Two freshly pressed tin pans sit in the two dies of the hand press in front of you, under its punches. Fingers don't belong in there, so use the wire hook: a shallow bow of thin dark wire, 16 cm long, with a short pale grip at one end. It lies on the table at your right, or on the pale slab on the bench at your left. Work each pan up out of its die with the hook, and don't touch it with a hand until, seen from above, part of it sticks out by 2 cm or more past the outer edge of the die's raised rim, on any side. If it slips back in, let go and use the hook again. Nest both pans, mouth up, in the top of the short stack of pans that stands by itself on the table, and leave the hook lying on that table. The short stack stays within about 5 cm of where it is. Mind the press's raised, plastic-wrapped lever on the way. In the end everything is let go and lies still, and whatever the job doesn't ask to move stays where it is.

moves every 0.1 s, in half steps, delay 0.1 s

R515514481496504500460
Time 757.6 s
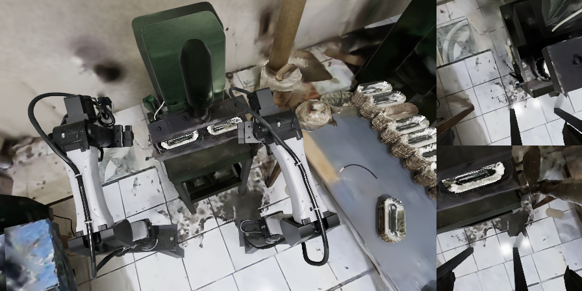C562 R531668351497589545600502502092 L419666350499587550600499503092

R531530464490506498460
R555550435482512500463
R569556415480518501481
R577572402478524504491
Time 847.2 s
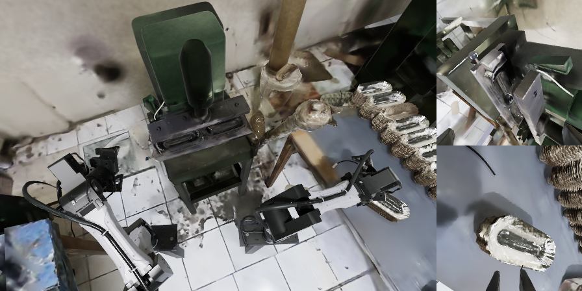C562 R635706314564573523577440476011 L420671331508566575505425565091

R523516524492542515500
R528536524486560522505
R532542524483576520505
R537538522480588514500
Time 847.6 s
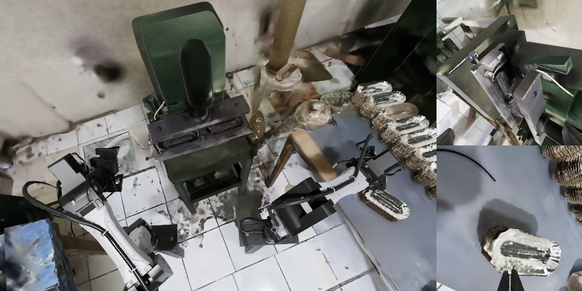C562 R637707322559580510578447466001 L420671331508566575505425565091

R539536521478594504500
R542534522478598495500
R537536522478596486500
R537538524477592480500
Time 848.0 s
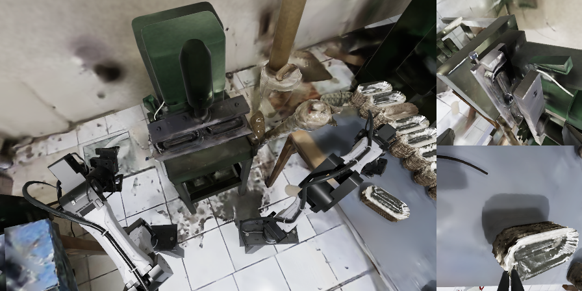C562 R641713329548585476565448445001 L420671331508566575505425565091

R534546514481576476500
R532554506487560473500
R523562488490540480500
R516566479491524487500
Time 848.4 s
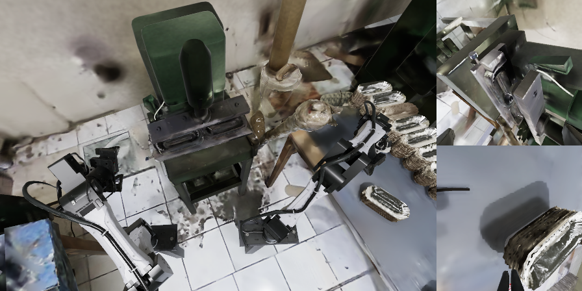C562 R645719333540578453539439431001 L420671331508566575505425565091

R513570471490512494500
R507576461488506499500
R498576452484504508500
R499566443483504511500
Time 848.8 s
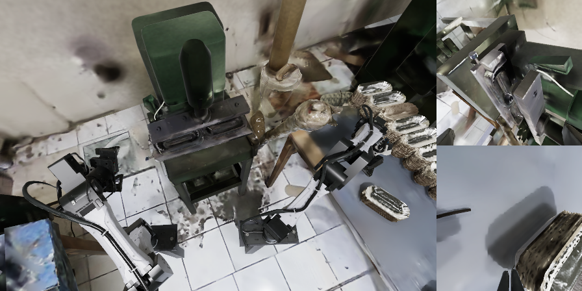C562 R648725334543577453529438427001 L420671331508566575505425565091

R505552442483502511500
R503548443483500511500
R503540443483498511500
R501534444483498511500
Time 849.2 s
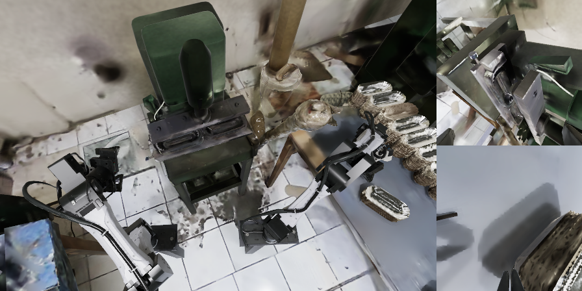C562 R650729330542577452528438427001 L420671331508566575505425565091

R501526444485498510500
R502520445486498507500
R502516445486498507500
R503510447487500506500
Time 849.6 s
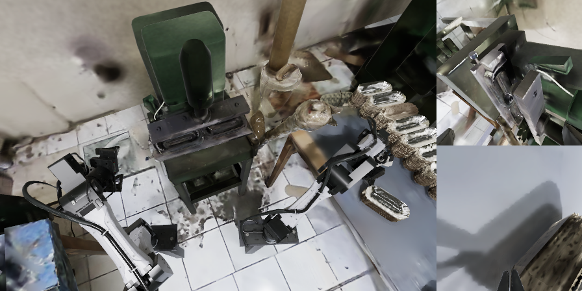C562 R651732326541577450530437428001 L420671331508566575505425565091

R504504449489500505500
R504502449488500504500
R501500453488498504500
R499500453488500504500
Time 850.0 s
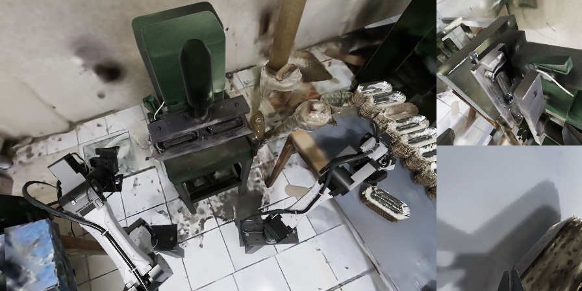C562 R653733323540577450530437428001 L420671331508566575505425565091

R497498457488500504500
R497498462490500503500
R494500465490500503500
R494498465490500503500
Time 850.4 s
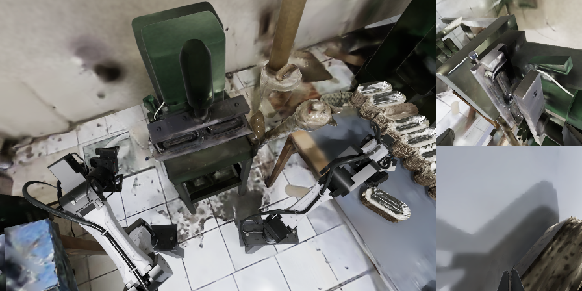C562 R653733321541576450531437429001 L420671331508566575505425565091

R494500465491502504500
R497498470492502502500
R499498480494500501500
R497498490
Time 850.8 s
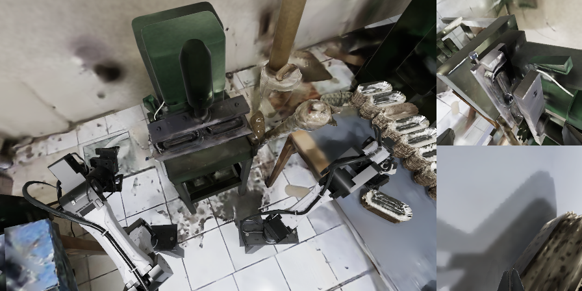C562 R653733318539576448531435430001 L420671331508566575505425565091

hold
hold
hold
R500500500501504502500
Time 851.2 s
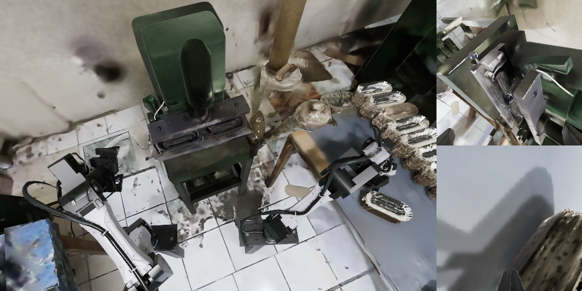C562 R652733317539575447532434431001 L420671331508566575505425565091

R498500496501506502500
R501500493501510502500
R504500494503514501500
R509500496504514500500
R510506497504514500500
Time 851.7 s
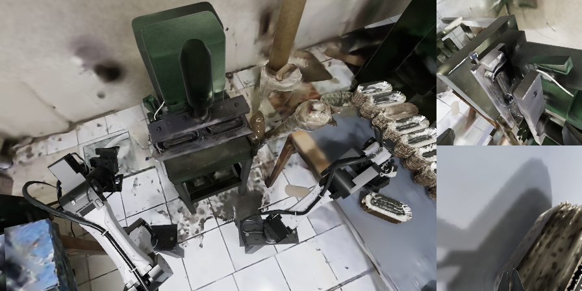C562 R652732315537575445531434431001 L420671331508566575505425565091

R507514501503510501500
R504518504504508503500
R504522504502506504500
R504524507
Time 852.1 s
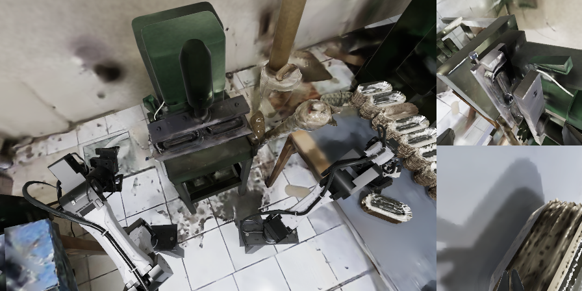C562 R652730314536575444527435429001 L420671331508566575505425565091

R504526507
R501524506
R500516504
R500506504
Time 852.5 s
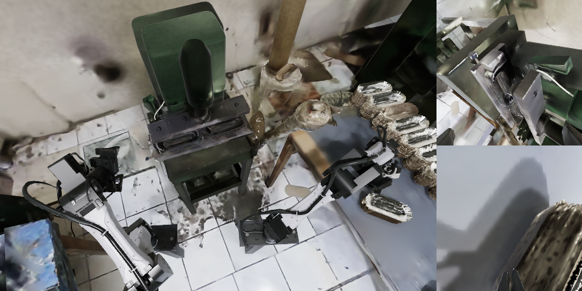C562 R653732314534575443527435429001 L420671331508566575505425565091

R500502504
hold
hold
hold
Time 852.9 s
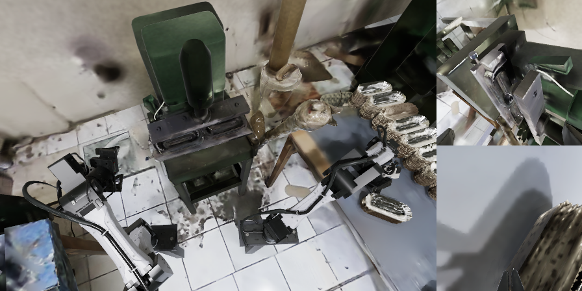C562 R653733315533576444527435428001 L420671331508566575505425565091

R499500498
R500500496501500502500
R499500489500504504500
R501500484500506504500
R503502483502508504500
R502502481502508504500
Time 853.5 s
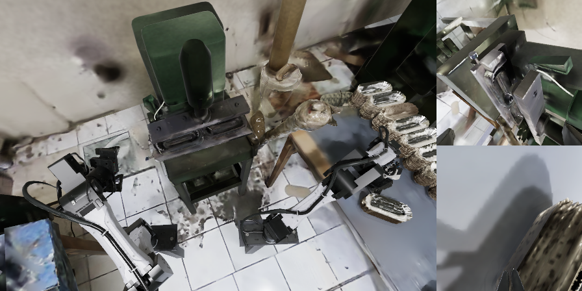C562 R653733314531577444527436428001 L420671331508566575505425565091

R500502482499506503500
R502502481499506503500
R502502481499506503500
R502500481499506503500
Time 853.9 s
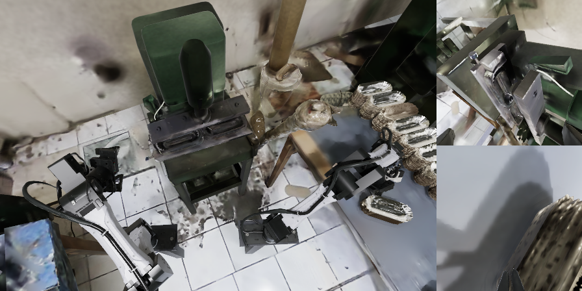C562 R653733312527578444526438426001 L420671331508566575505425565091

R501500479499506503500
R502500486
R502500490
R503500492
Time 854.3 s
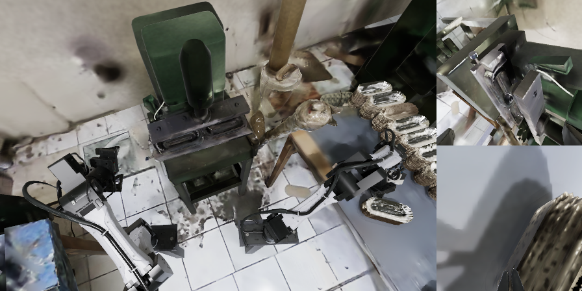C562 R653733310525579444525439425001 L420671331508566575505425565091

R501500493
R500500491
R501500493
R501500493
R500500496
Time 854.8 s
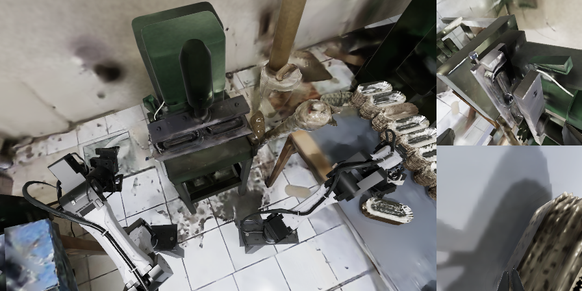C562 R653733310525579444525439425001 L420671331508566575505425565091

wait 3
R499500503
R497498508
R498494519
R498490532
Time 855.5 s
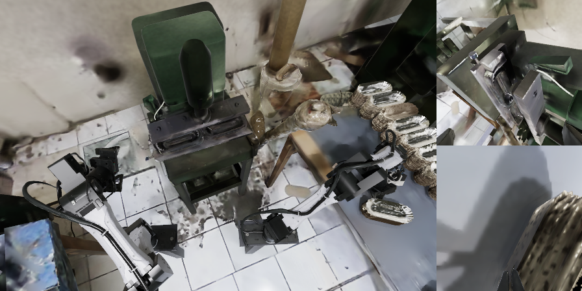C562 R653733309523578443525438426001 L420671331508566575505425565091

R495478545502490499500
R492468555504480500500
R486452563508466503500
R483434564510454506500
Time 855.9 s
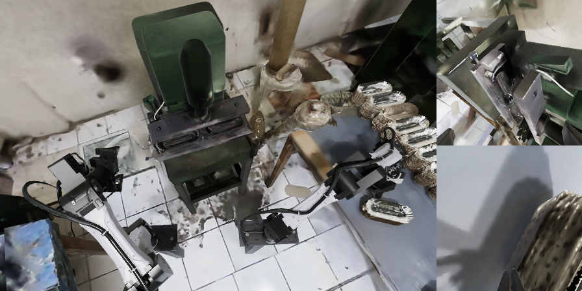C562 R652732312523578442528437427001 L420671331508566575505425565091

R476414552509440509539
R472406543510430511539
R467410532505422515518
R463418525503414519500
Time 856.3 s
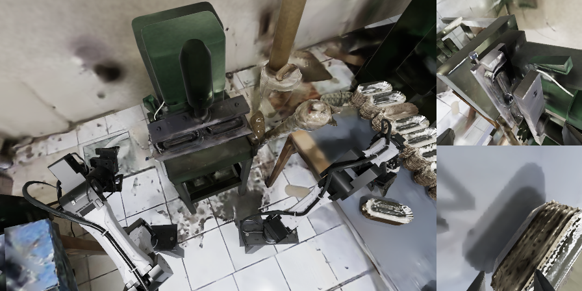C562 R650722316534580451546440435039 L420671331508566575505425565091

R462428523499412521500
R461432521499412521500
R466442521500424518500
R469454520501434515500
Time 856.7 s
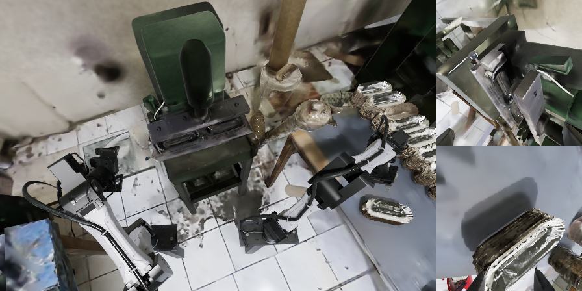C562 R646711318544583465571444458039 L420671331508566575505425565091

R478472515502454513500
R482484513504470507500
R485490514504482504500
R487490513508486503500
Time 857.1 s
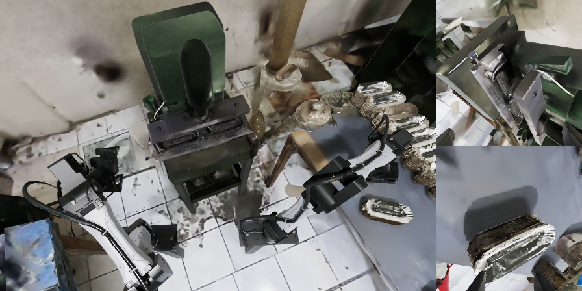C562 R645708318545585472581448473039 L420671331508566575505425565091

R487488513509490500500
R487488513509490500500
R490486512506494499500
R494490510504496500500
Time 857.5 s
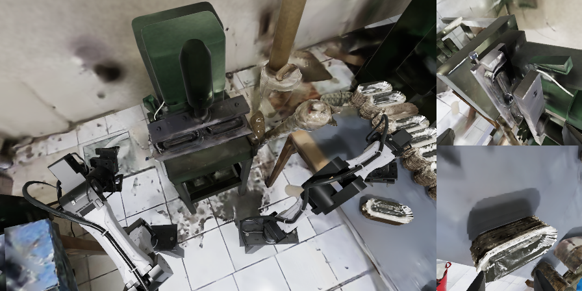C562 R644707319545585475582449475039 L420671331508566575505425565091

R496498506
R498500505
hold
hold
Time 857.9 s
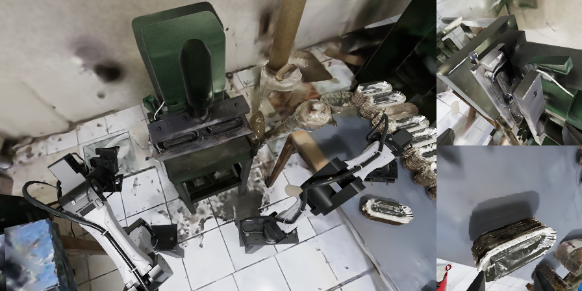C562 R643707320545586477583450475039 L420671331508566575505425565091

hold
hold
hold
hold
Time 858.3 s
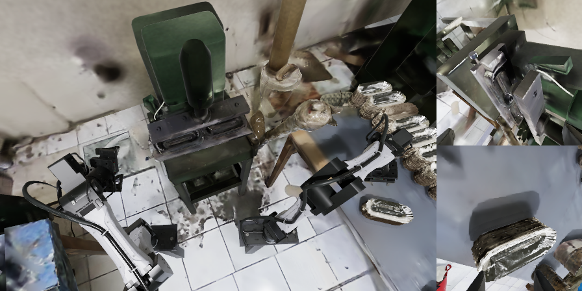C562 R643707320545586477583450475039 L420671331508566575505425565091

hold
hold
hold
hold
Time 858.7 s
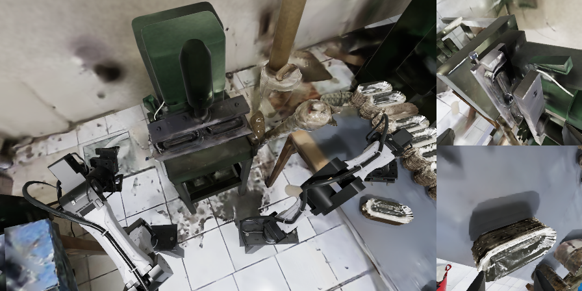C562 R643707320545586477583450475039 L420671331508566575505425565091

hold
hold
hold
hold
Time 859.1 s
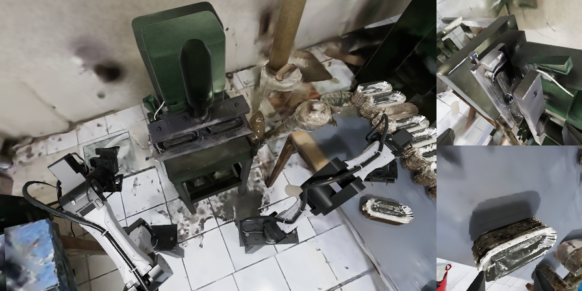C562 R643707320545586476583450475039 L420671331508566575505425565091

done
